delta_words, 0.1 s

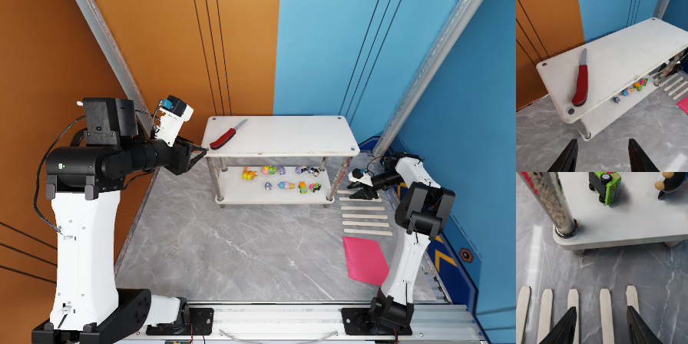R 394 729 497, -70 71 8, 11 -1 99, 47. L -157 351 372, 50 52 69, 81 -1 -59, 47. Camera 797, 0 77 64, 100 1 0

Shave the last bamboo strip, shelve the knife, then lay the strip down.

R right 3 up 14 away 1 tipaway 2 tipright 1 open 1 L tipaway 0 open 1
